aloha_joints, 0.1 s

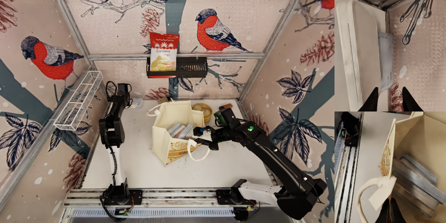R joints 33 69 77 -63 -32 -49, 189 -80 276, 10 70 -70, 99 -3 12, 4. L joints 4 133 120 -30 -10 -86, 622 383 143, 69 25 -68, 71 -2 70, 33. Camera -124 58 887, 64 1 -77, 0 -100 -1
[0.076, 2.323, 2.086, -0.516, -0.174, -1.506, 0.36, 0.571, 1.197, 1.337, -1.108, -0.556, -0.847, 0.05]

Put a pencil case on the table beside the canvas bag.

[0.049, 2.216, 2.121, -0.556, -0.173, -1.485, 0.41, 0.571, 1.197, 1.337, -1.108, -0.556, -0.847, 0.00]
